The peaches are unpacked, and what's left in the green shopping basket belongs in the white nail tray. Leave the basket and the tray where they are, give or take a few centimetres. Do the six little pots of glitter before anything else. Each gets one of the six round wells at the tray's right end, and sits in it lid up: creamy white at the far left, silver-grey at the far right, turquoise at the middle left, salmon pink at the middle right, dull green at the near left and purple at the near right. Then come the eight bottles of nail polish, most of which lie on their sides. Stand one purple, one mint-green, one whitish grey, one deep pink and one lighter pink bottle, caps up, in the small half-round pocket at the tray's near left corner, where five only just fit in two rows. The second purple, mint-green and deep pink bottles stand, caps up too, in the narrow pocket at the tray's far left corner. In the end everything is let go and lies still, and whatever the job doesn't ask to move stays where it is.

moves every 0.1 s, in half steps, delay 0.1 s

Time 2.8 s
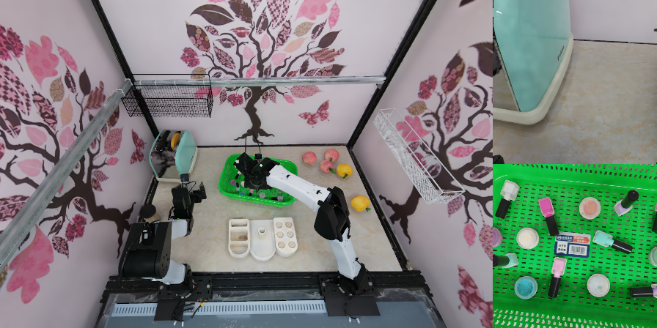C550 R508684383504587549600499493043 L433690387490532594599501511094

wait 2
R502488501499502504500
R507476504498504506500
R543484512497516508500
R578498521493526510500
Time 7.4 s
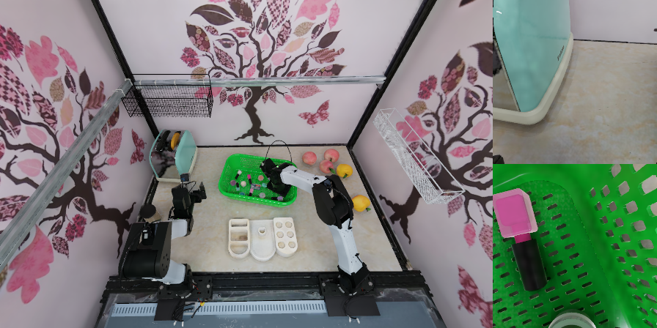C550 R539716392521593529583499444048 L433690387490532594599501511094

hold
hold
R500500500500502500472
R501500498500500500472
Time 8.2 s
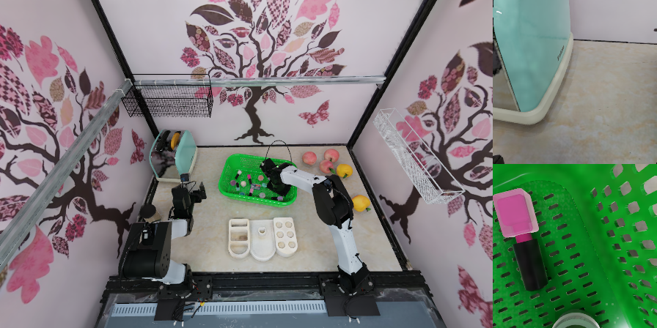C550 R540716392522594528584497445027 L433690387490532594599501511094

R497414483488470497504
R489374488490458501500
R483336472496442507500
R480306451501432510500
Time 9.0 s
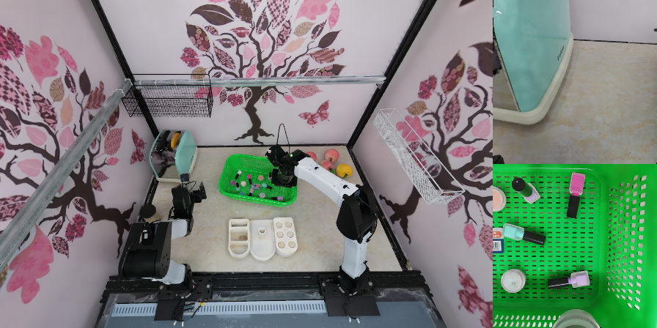C550 R535680375503594533600499493027 L433690387490532594599501511094

R463480326499428502500
R465500330502428504500
R469520337504422508500
R469534345507414512500
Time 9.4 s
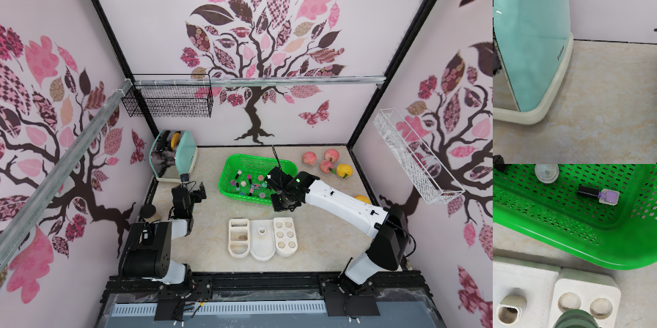C550 R531683345494596528595497532027 L433690387490532594599501511094

R476542373507410514500
R479546399509408516500
R482544440512420518500
R485542466514430519500
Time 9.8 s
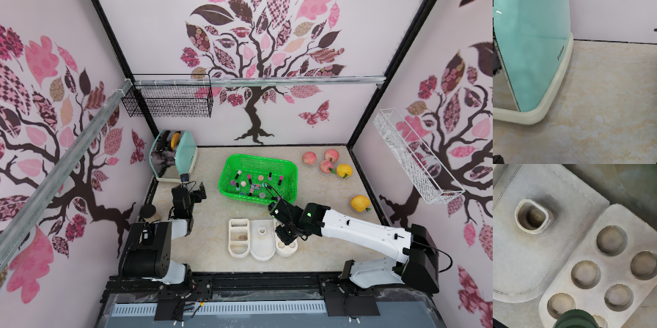C550 R533694325482596521572498569027 L433690387490532594599501511094

R483534486512452518500
R483526496509466516500
R479506503509480516500
R478492504507488514500
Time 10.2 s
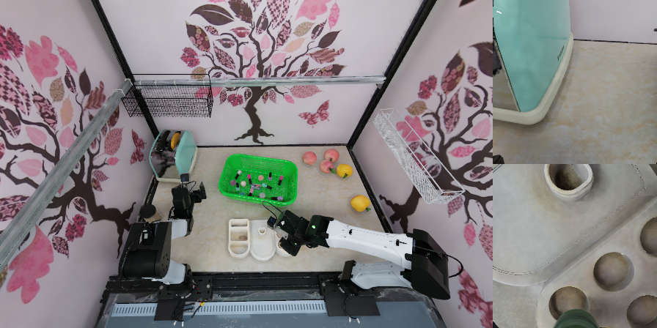C550 R534703321477595519557497582027 L433690387490532594599501511094

R481484507506494513500
R484482506504496512500
R486484503502498511500
R488484504502498511500
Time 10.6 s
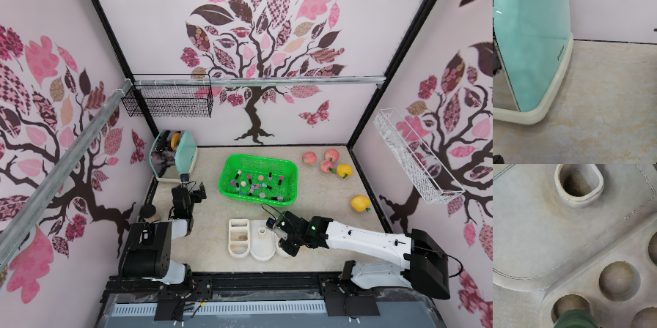C550 R533702322475595519555498584027 L433690387490532594599501511094

R491486503503500509500
R493490503503500507500
R497496501
hold
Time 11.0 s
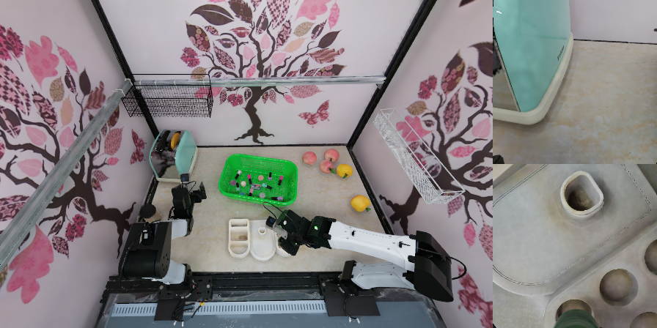C550 R532700322470593521554499584027 L433690387490532594599501511094

R501502498
R503502499
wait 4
R501508498
R503518495498502499500
R504526493498502496500
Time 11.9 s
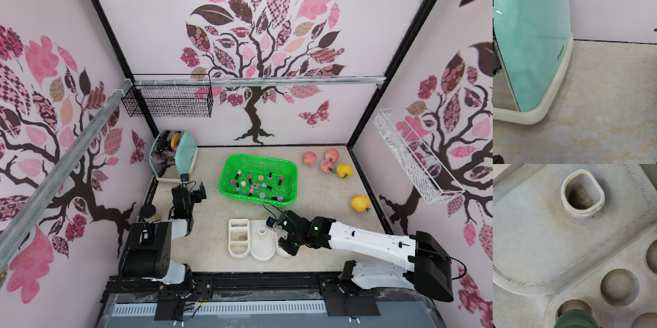C550 R532702322471593520554499584027 L433690387490532594599501511094

R503528495
R501520498
R500514500
R497508501
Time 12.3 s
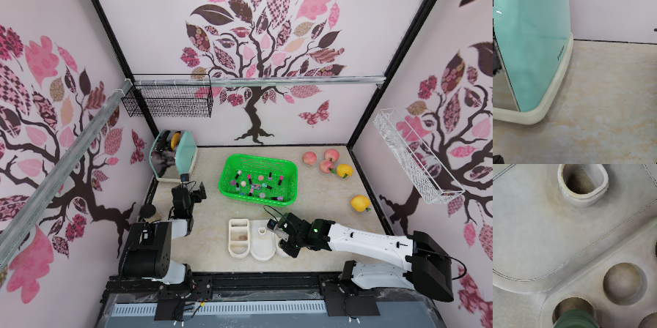C550 R533705321472594520554499584027 L433690387490532594599501511094

R496506502
R497506501
R500506500
R500506500
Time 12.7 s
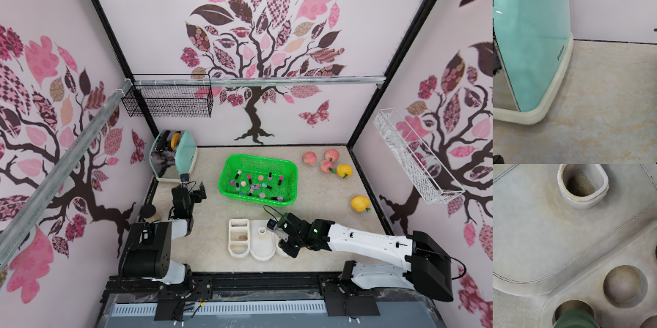C550 R533705322471594520555499584027 L433690387490532594599501511094

hold
hold
hold
hold
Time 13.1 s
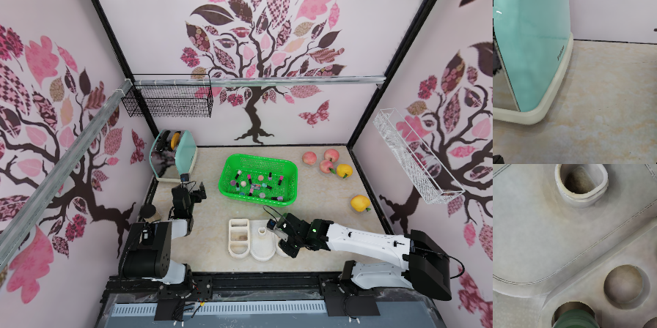C550 R533705322472594520556499583027 L433690387490532594599501511094

hold
R496502499
R493502500499498502500
R494508498498498499500
R497512498497498498500
R499516497496498495500
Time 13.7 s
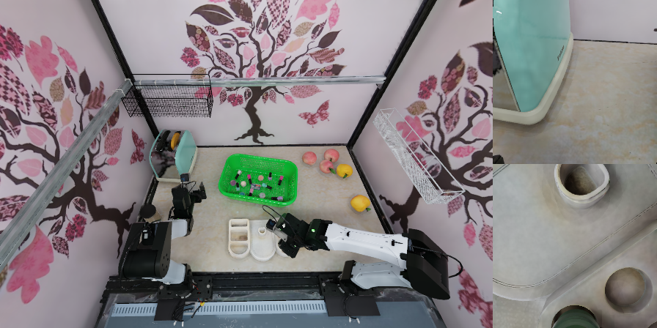C550 R533706322473594519556499583027 L433690387490532594599501511094

R502518497494498494500
R502516497494498494514
R502516497496498495510
R510514492496498492505
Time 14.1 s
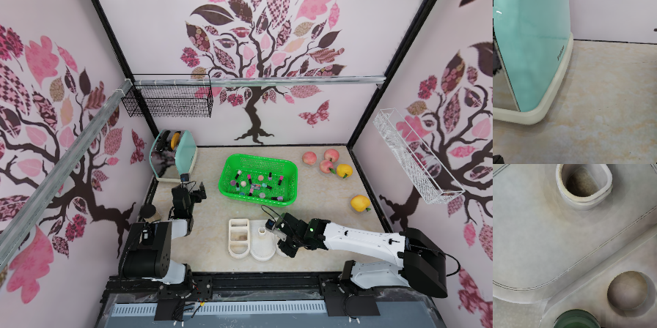C550 R532706322472594518555500583038 L433690387490532594599501511094

R518514491495498489500
R522496486493494488500
R524480482493488486500
R517442497494476487500
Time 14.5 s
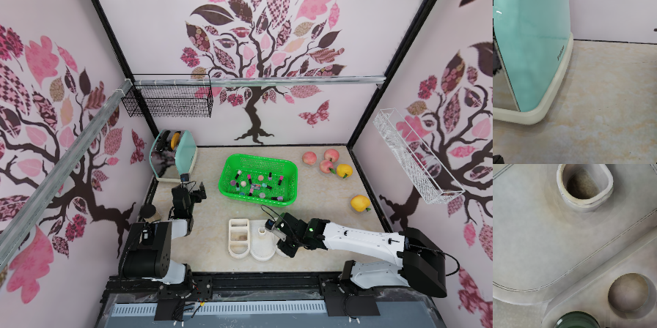C550 R533706321475595517555499584037 L433690387490532594599501511094

R502406516499466490500
R492398567500466493500
R501414607498468489500
R514448630492472483500
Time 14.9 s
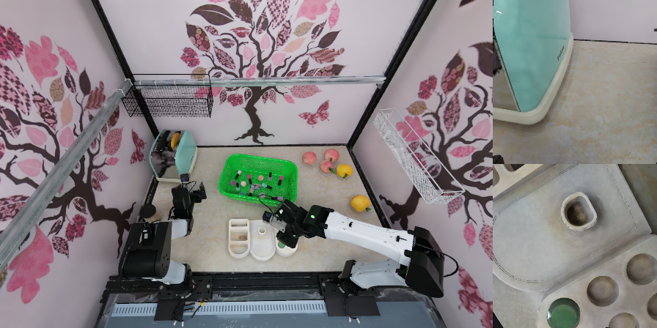C550 R530691332474595518546496589037 L433690387490532594599501511094

R519464630489470483500
R507466623489468488500
R496466620489468491500
R479474611492468494504
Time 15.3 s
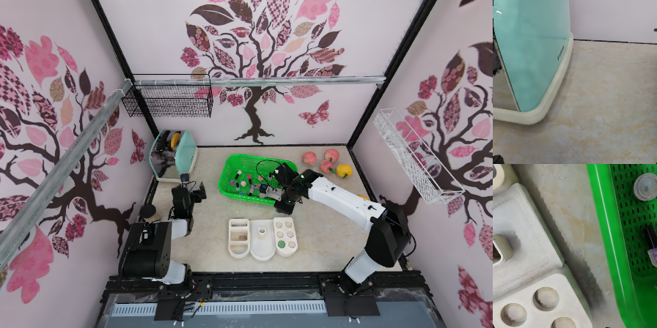C550 R530685359480597514539495592037 L433690387490532594599501511094

R469482604491466496500
R454510597494464498505
R444530597496464499500
R459566564494468498500
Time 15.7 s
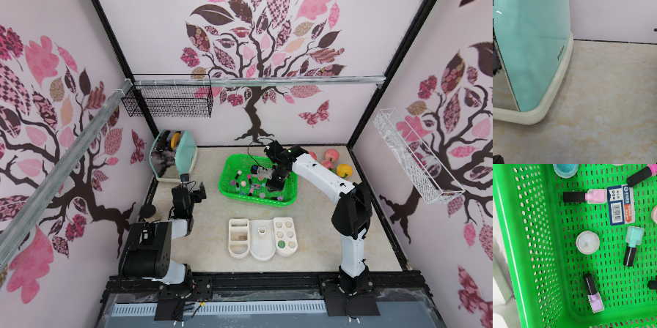C550 R521685381478597513526493596042 L433690387490532594599501511094

R476590537489472498500
R498590506488478497500
R502578501493484500500
R507568493493490500500
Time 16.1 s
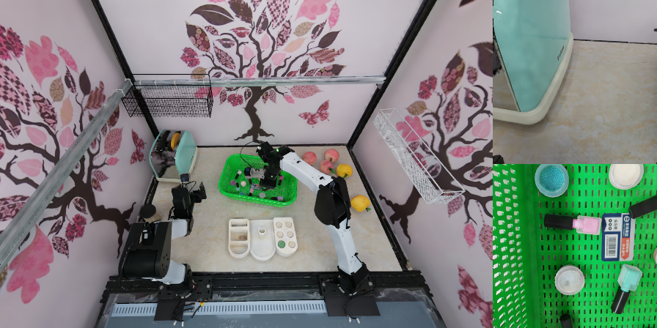C550 R518699385480598508516496599042 L433690387490532594599501511094

R507560490492492502500
R503536495493494503500
R501520498495496504500
R503512499495496504500
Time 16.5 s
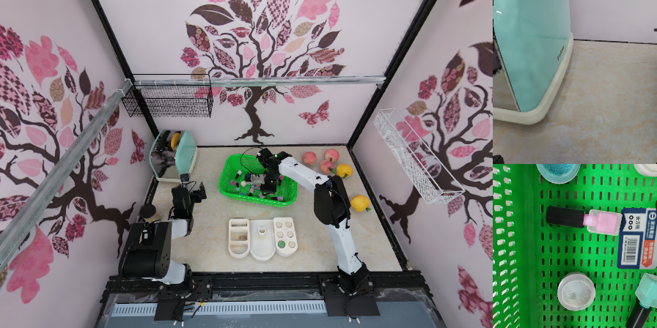C550 R519705384481598506515496599042 L433690387490532594599501511094

R505512496493496503500
R507512493493496500500
R507512490493496500500
R507512490493498500500
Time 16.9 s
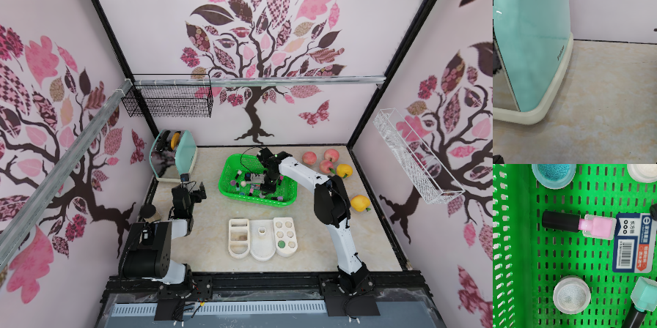C550 R519705385480598507514496599042 L433690387490532594599501511094

R506512492493498500500
R504508493
R503504495
R501498496
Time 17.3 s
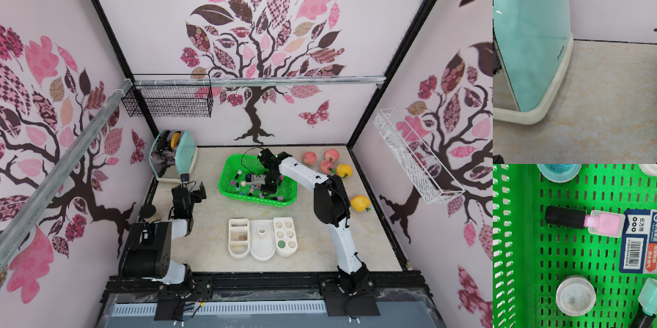C550 R519707384479598503513499599042 L433690387490532594599501511094

R499496497
R500496500
R500496500
R499496502
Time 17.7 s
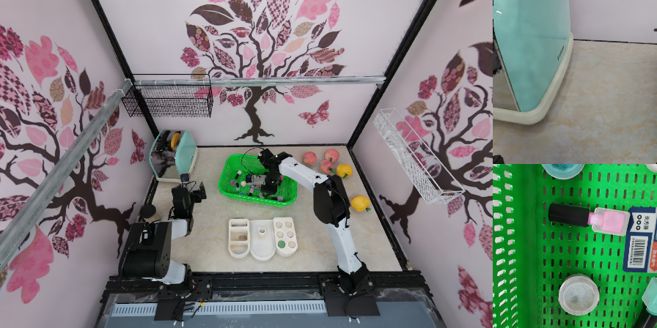C550 R519707384480598503513500599042 L433690387490532594599501511094

R499496502
R499496502
R499496502
R499496502
R499496502
R491508506503500502500
R482522512505502503500
R482538509
R486554507502502501500
R492560502
R493556500497502498500
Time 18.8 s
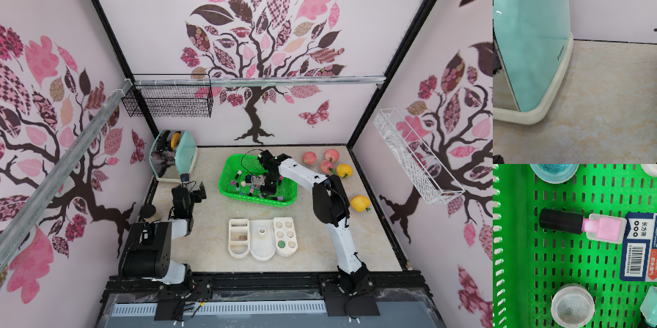C550 R519712385479598504513499599042 L433690387490532594599501511094

R493536500
R492522502
R493512500
R493510500
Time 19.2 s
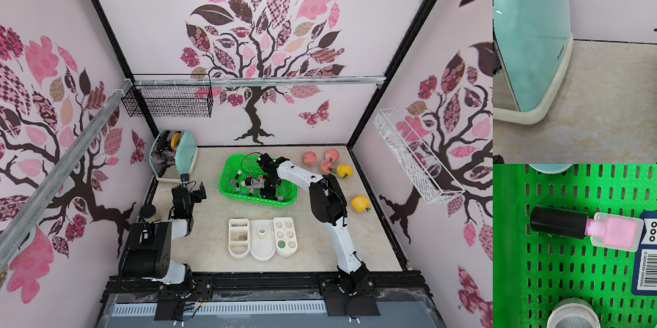C550 R519715385479598503513500599042 L433690387490532594599501511094

R494510498
R494512498
R494512498
R495510497
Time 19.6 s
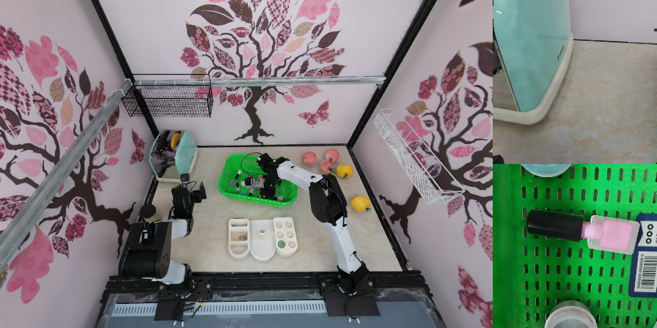C550 R518715385479598504514499599042 L433690387490532594599501511094

R497508498
R499504497
hold
hold
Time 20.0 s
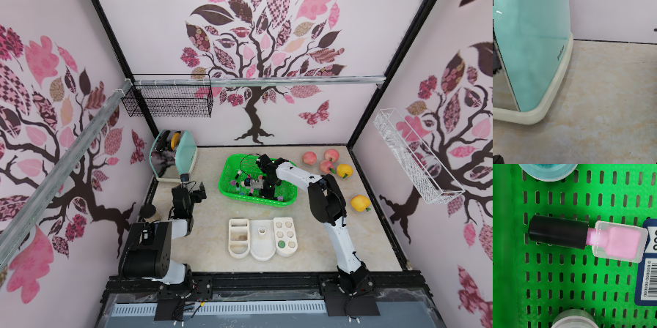C550 R518716385479598503514500599042 L433690387490532594599501511094

hold
hold
R502498501501500498478
R499498502500500500478
R502500497498500499488
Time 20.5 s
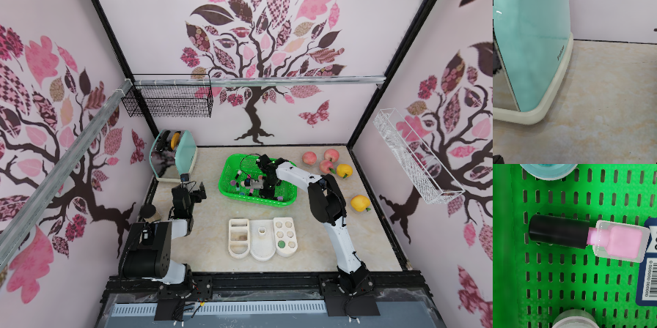C550 R518716385479598503514500599028 L433690387490532594599501511094

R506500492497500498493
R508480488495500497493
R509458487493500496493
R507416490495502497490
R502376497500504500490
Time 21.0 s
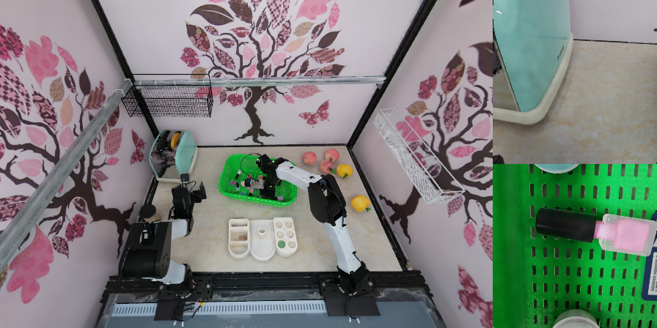C550 R519713383481598500514502599027 L433690387490532594599501511094

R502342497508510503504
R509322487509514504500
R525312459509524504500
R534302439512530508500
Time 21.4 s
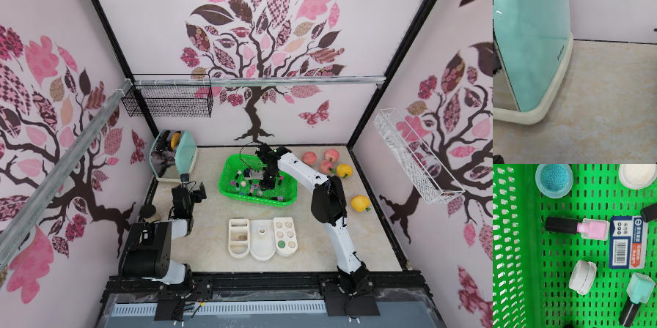C550 R517694384479598505520499598021 L433690387490532594599501511094

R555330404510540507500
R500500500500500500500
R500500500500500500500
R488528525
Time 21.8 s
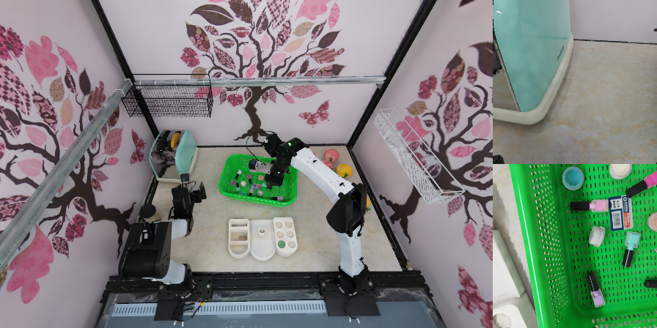C550 R519679379477597511528496596021 L433690387490532594599501511094

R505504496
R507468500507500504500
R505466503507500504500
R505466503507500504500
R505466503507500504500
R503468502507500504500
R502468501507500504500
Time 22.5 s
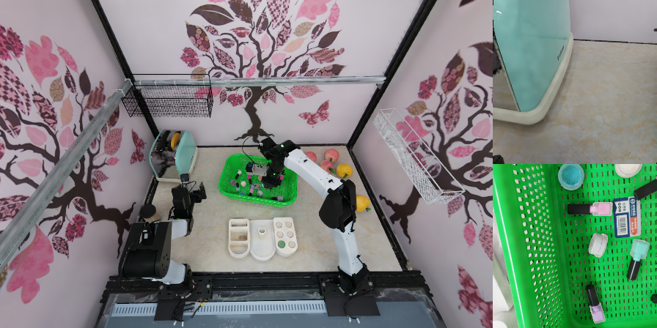C550 R520683378480598507528499596021 L433690387490532594599501511094

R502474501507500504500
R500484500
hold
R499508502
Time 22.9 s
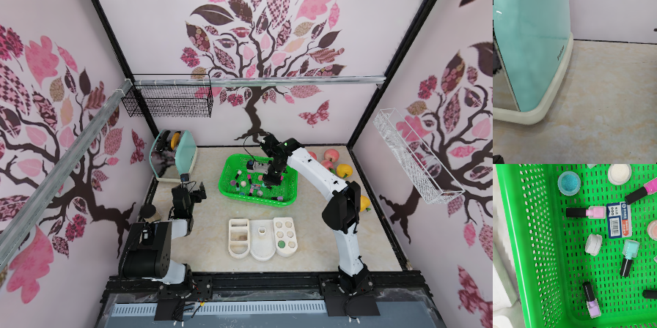C550 R520679378477597510528496596021 L433690387490532594599501511094

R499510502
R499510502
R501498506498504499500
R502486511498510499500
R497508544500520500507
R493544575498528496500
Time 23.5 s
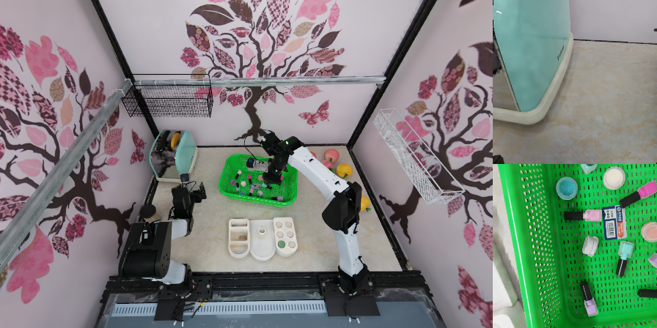C550 R518673380475596515530493595020 L433690387490532594599501511094

R496606584489528491490
R499644581483526486491
R503642553483520486486
R500618536488514489491
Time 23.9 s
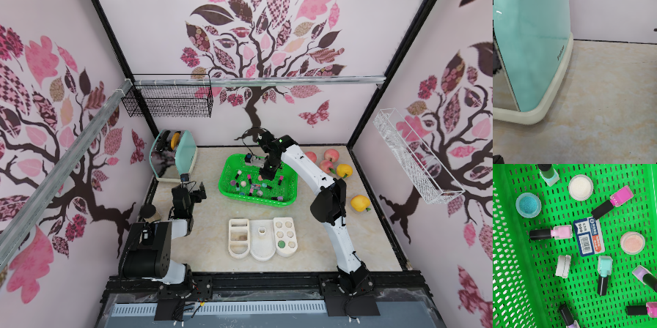C550 R517690392481597511540497592000 L433690387490532594599501511094

R502586516493508493500
R507576504493506493500
R507564500493506493500
R505544503496504495500
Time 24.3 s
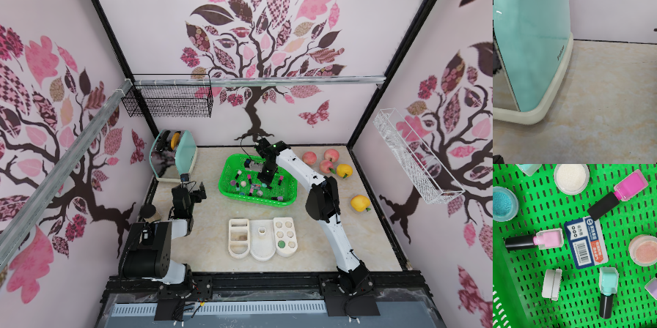C550 R517699392484598508542499591000 L433690387490532594599501511094

R503528507
R505528503497504498500
R506528502495504497500
R507528500495504497500
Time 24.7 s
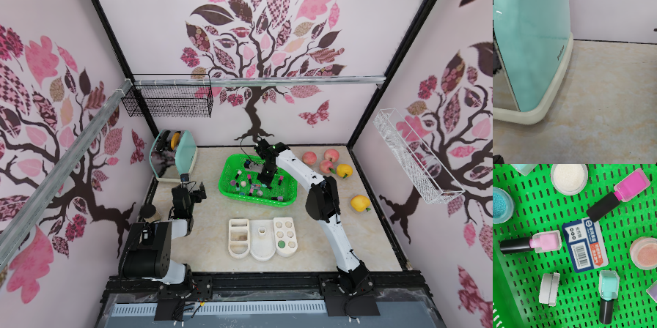C550 R517700393483598509542499591000 L433690387490532594599501511094

R507524500495504497500
R507524500495504497500
R506520502
R504512501
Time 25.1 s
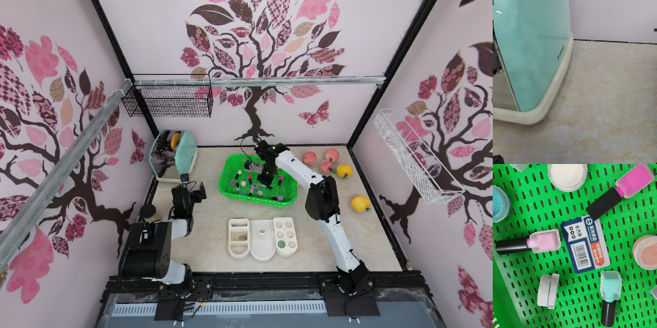C550 R517702393484598508543500590000 L433690387490532594599501511094

R501506498
hold
hold
hold
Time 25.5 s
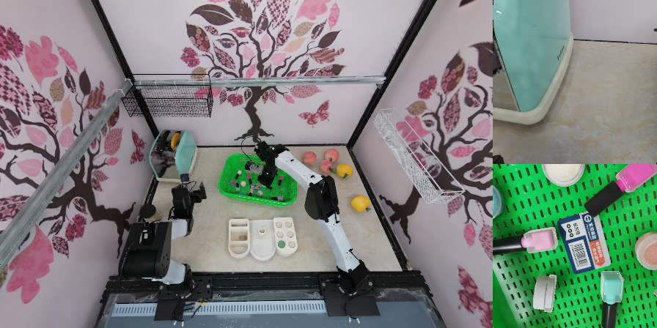C550 R518703393485599507544500590000 L433690387490532594599501511094

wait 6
R497506505504498501500
R493514510508498503500
R494526506506500502500
R495524504508500503500
R492512504507500504500
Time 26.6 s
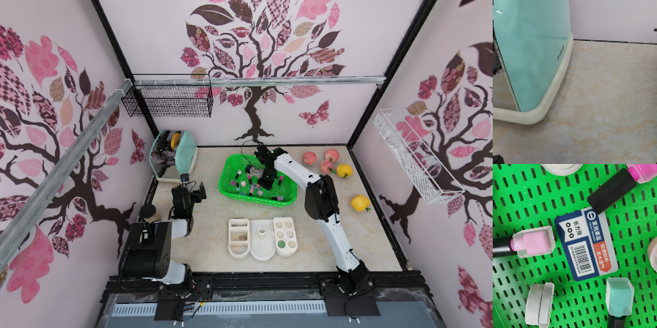C550 R519711392487599506544501590000 L433690387490532594599501511094

R492502504507500504500
R488480511510500507500
R489474509510500507500
R487470501508500506500
